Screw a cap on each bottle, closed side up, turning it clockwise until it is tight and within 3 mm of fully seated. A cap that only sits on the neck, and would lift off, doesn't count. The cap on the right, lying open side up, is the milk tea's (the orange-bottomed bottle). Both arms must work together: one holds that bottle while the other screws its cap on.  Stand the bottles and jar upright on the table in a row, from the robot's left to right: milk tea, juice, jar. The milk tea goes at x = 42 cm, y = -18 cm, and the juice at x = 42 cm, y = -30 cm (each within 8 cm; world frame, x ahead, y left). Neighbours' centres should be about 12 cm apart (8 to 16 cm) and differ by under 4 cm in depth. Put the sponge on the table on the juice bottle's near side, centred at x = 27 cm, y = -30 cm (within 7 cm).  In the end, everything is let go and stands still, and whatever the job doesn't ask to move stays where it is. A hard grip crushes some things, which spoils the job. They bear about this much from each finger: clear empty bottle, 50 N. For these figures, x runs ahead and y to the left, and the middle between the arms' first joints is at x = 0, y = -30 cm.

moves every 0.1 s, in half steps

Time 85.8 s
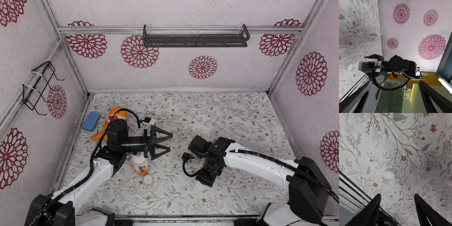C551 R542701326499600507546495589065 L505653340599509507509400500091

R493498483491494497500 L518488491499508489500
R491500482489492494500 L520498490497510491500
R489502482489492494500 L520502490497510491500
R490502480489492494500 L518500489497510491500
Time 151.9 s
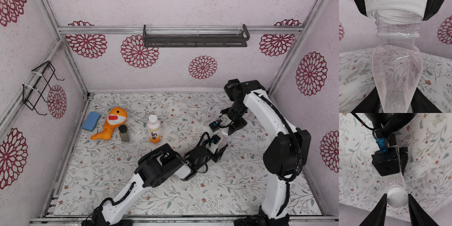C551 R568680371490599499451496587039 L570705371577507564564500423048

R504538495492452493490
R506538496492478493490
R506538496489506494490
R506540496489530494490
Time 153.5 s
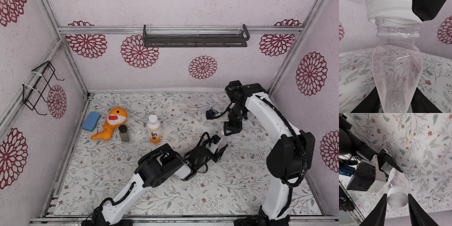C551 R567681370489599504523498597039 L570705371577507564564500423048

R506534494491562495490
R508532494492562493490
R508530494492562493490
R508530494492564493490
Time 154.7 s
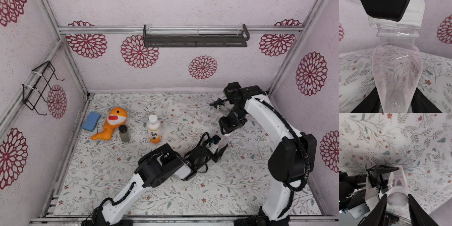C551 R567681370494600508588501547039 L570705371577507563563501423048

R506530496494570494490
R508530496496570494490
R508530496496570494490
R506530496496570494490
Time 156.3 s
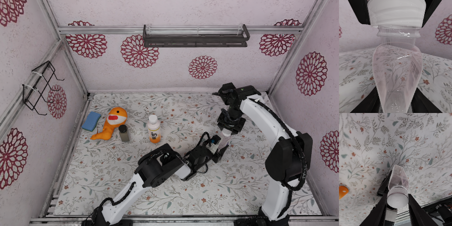C551 R566681370505600508586500450039 L570705371578507562562499422048

L497500503
L497500503
L497500503
R499500502502498501514 L497500503
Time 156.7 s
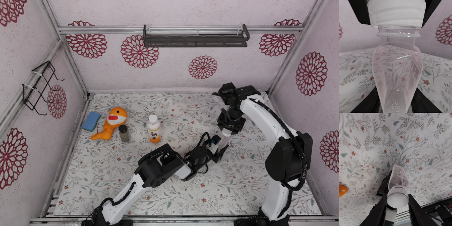C551 R566681370504600508587500451040 L570705371578507563563499422048

R499500502500498500514 L497500503
R500494500500498500511 L497500503
R504488501
R503476503505500497500
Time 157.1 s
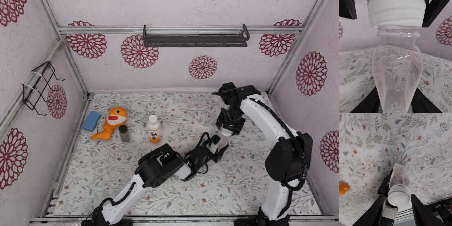C551 R565680370502600508587502451052 L570705371578506563563498422048

R505464504
R511456499506500496500
R516450495506500496500
R528456486506500496500 L495492503
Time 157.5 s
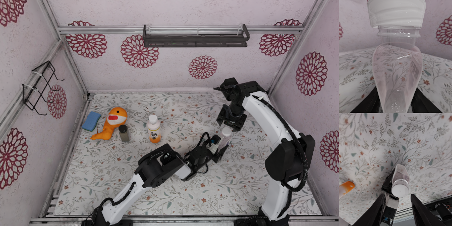C551 R565675371501599510587504452052 L570705371578506563563499422048

R539458479506502496500 L492482504502498501500
R551460473510500495500 L478472509502490501500
R558460466514500496500 L465464516502484501500
R563466462516498495500 L443456525503474499500
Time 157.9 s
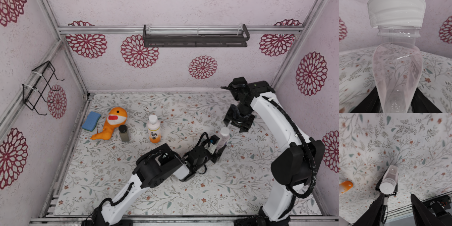C551 R572671367502599511587504450052 L566705371574510566566500425048

R564472466518498496500 L428448533503466497500
R559478473518498496500 L415446539506458494500
R556480478518498496500 L410444542509454491500
R542482487518496496500 L427444537510462489500
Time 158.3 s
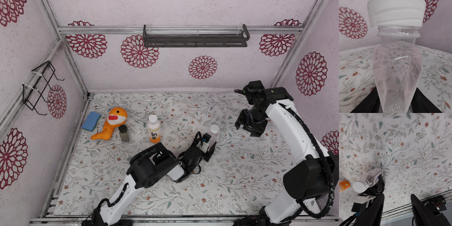C551 R581669361502599516586507450052 L554705375560514579579503439048

R542484489518496496500 L425444536511460487500
R545484485518496496500 L420444539511458485500
R540484488516498497500 L430444534513464485500
R540482486516498497500 L425444536514462484500
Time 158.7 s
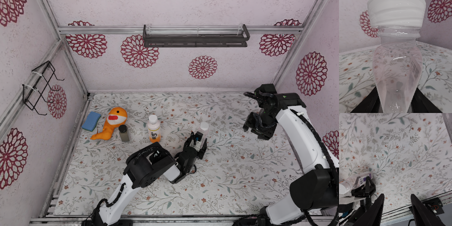C551 R588668359502598520586509450052 L542705379545514588589505454048

R541482484516496497500 L420446537514460484500
R537486485514496496500 L430446532514464484500
R540484482516496497500 L426452532513462485500
R539484484518496497500 L427456530513462485500
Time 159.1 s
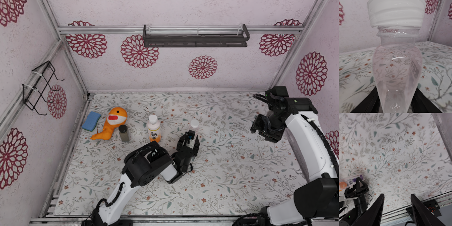C551 R594667356502597524586511450052 L531705383528513595596506471048

R537486485516496497500 L434456528511466485500
R534486488514496496500 L441464525511470485500
R528486492514496496500 L451470522511474485500
R526490492512496496500 L458474518511478485500
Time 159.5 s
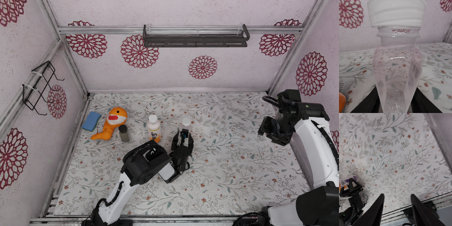C551 R599666353502596528586513451052 L521705385514512598599507486048

R522490492512496496500 L467476516511482485500
R517488493512496496500 L476482515511486485500
R515490494512496496500 L485486512511490485500
R514490496511498497500 L491490509511492485500
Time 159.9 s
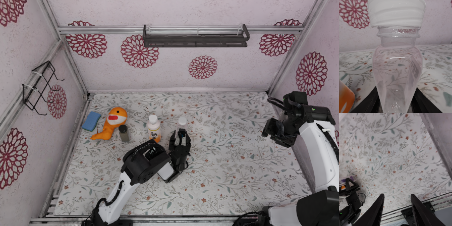C551 R602665351502595530587514452052 L517705387507510599599507492048

R513490498511498497500 L491496509509494486500
R513490498509498497500 L490500511508494488500
R511492497510498495500 L490502511508494490500
R507492498509498497500 L492502510505496491500
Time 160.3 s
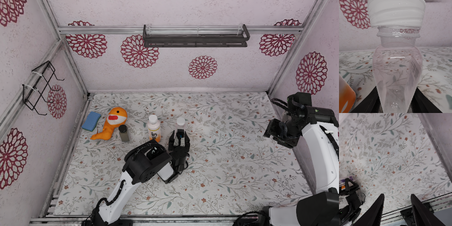C551 R604665351501595531587514452052 L516705387505507600600504495048

R504492499509500497500 L495500509504496493500
R504492501508500496500 L497500509504496493500
R503492503508500496500 L497500509504498495500
R503492503508500496500 L499500508502498494500
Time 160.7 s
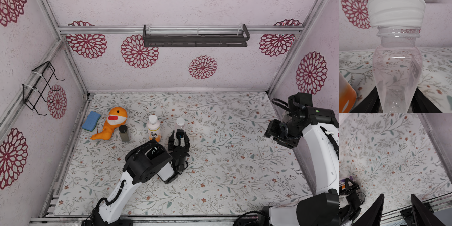C551 R604665351501595531587515453052 L516705387504507600600504495048

R504492501508500496500 L499500508502498494500
R504492501508500496500 L499500508502498494500
R503494503508500496500 L499500508502498494500
R503492503508500496500 L499502508502498494500
R503492503508500496500 L499500508502498494500
R504492501508500496500 L501500509504498495500
R504494501508500496500 L501500509
R504492501508500496500 L501500509502500494500
R503494503508500496500 L501500509502500494500
R503494503508500496500 L501500509502500494500
R504492501508500496500 L501500509
R504494501508500496500 L501500509
R504494501508500496500 L501500509
R504492501508500496500 L502500507
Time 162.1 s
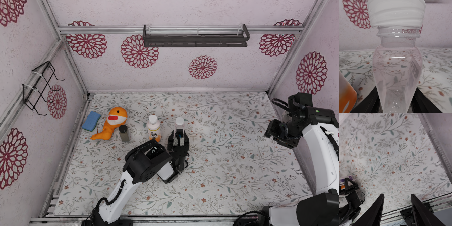C551 R604665351501595531587515453052 L515705388503507600600503497048

R504492501508500496500 L505500504
R503492503508500496500 L506500502
R503492503508500496500 L506500500
R504492501508500496500 L506500500
R504492501508500496500 L506500500
R504492501508500496500 L504500499
R504492501508500496500 L504500499
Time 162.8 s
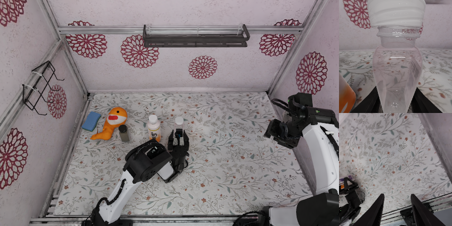C551 R604665351501595532587515453052 L515705388503506600600502497048

R503492503508500496500 L504500499503500499524
R504494501508500496500 L503500499501500498524
R504496501 L504496499503500499515
R504500501 L506484500
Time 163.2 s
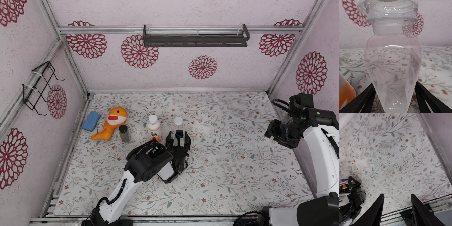C551 R604664350502594534587515454052 L515708388503508600600504497071

R503498503 L506480500506502496500
R503498503 L506480500506502496500
R504498501 L507478498506502496500
R504498501 L506478496504502495500
R503498503 L504474480504502495500
R504498501 L504468463504502495500
R504498501 L497456438504502495500
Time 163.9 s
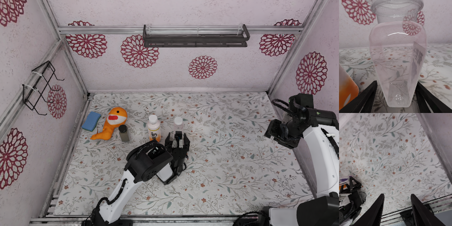C551 R604664351502594534587515454052 L513710385502511599600506497072

R503498503 L492432423505502491500
R503498503 L497422438508502488500
R504498501 L485418442505500485500
R504498501 L477426442502500488500
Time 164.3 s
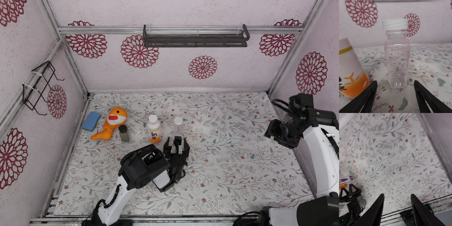C551 R604664351502594534587515454052 L511704375505512599600506495072

R504498501 L464432431496500492500
R504498501 L456430437494502492500
R503498503 L448436441490504492500
L439444448487504494500
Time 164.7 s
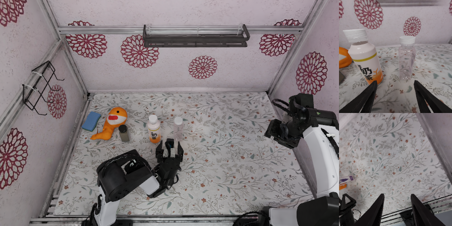C551 R604664351502594534587515454052 L503695365505516599600505494072

L434456457484506497500
L429466468484508499500
L421476472480508502500
L420484475480510502500
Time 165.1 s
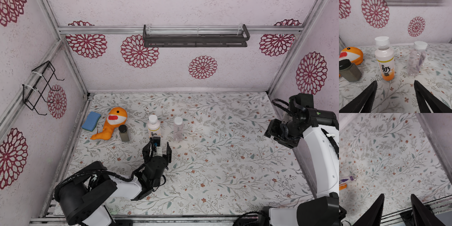C551 R604664351502594535587516454052 L490688361506523597600503493072

L423488479478512501500
L422494480478514503500
L451502484482514504500
L451506482482516504500
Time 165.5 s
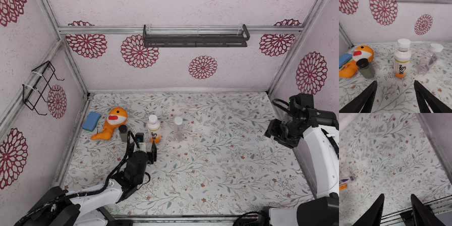C551 R604664351502594535587516454052 L476685360507531595600501493072

L449508481479518506500
L430498481479518506500
L453494482486518504500
L460502487484520505500
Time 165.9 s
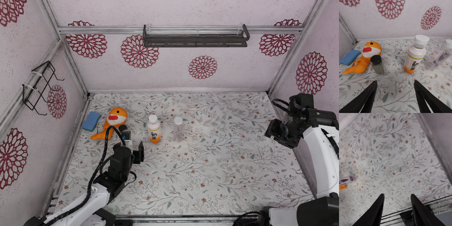C551 R604664351502594535587515454052 L463685359507540591600501492072

L458504494484522505500
L438492503484520503500
L467472504496520501500
L482470509498526499500
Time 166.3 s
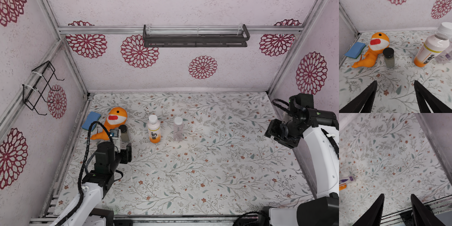C551 R604664351502594535587515454052 L451689359507551586600501491072

L486476510499526502500
L470476515499520502500
L478472516501520503500
L491468516506520502500
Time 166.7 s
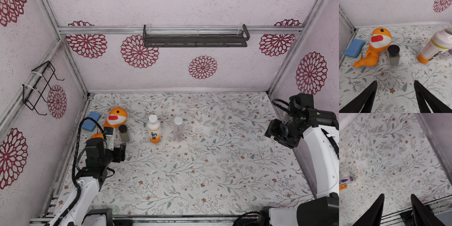C551 R604664351502594535587515454052 L444690360511557581599499487072

L497468516508520503500
L499470516509516503500
L499470516509514503500
L496468518511512504500
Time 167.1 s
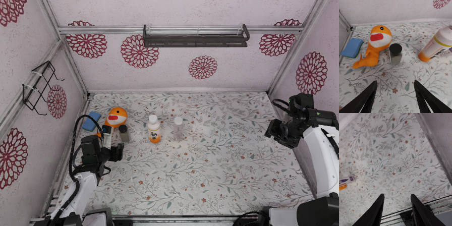C551 R604664351502594535587515454052 L442692361514560579599498483072

L494466519512512502500
L494466519512510502500
L496464518511510504500
L504464514513510504500
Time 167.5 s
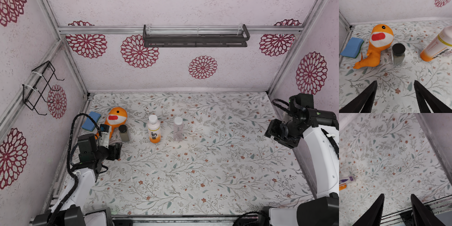C551 R604664351502594535587515454052 L440692362515561578598498482072

L506462513514510503500
L507464511514508503500
L507464511514506503500
L507464511514506503500
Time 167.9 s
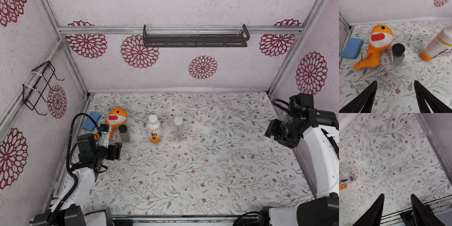C551 R604664351502594535587515454052 L440692362516561577598498481072

L506464513514506503500
L506464513514506503500
L507464511514506503500
L507464511514506503500
L507464511514506503500
L506462513514506503500
L506464513514506503500
L505466510514506503500
L506470508511506504500
L506470508511506504500
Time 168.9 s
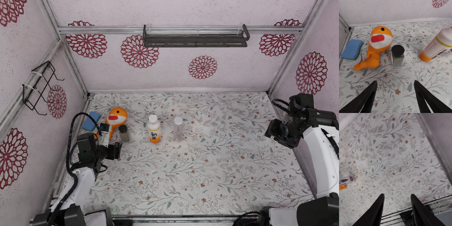C551 R604664351502594535587515454052 L440691363517561578598498480072

L504470508511504504500
L504470508512504502500
L504472508512504502500
L504472508512504502500
L504472508512504502500
L504472508512504502500
L504472508512504502500
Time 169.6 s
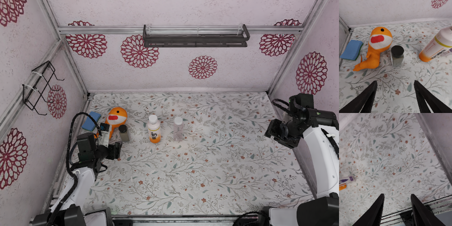C551 R604664351502594535587515454052 L440690363517560578598498480072

L504474508511504504500
L502480507509502503500
L500486506506500502500
L500490506
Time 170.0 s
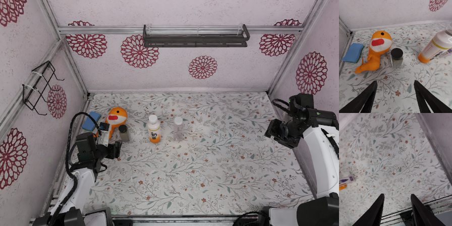C551 R604664351502594535587515454052 L440689363517558580598500479072

L501490504
L501490504
L510500520506494502500
L522510537506486500500
L525528557508478501500
L517544569507470498500
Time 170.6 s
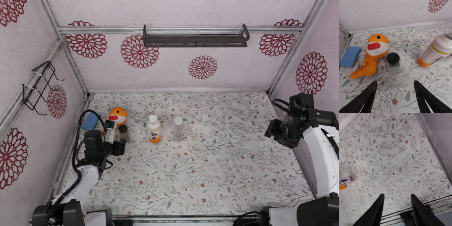C551 R604664351502594535587515454052 L445691369516557581598501480072

L501536555506470500500
L492528554509470499500
L491518552513472500500
L495522553511476499500
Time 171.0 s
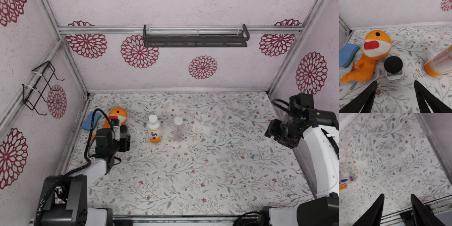C551 R604664351502594535587515454052 L446698376508557582599501490072

L495516547509480499500
L492500544511482499500
L493494540513486500500
L496498532511488499500
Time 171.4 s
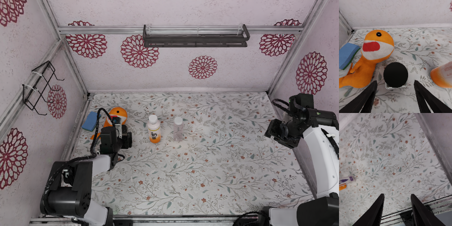C551 R604664351502594535587515454052 L446701382503555584600501495072

L497506527506490500500
L498506525504490499500
L499504523504492499500
L499506523504492499500
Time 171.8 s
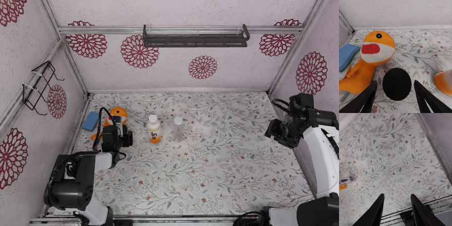C551 R604664351502594535587515454052 L446702385502553584600501497072

L499506516504492499500
L500504513502494501500
L499502508502494501500
L500500506
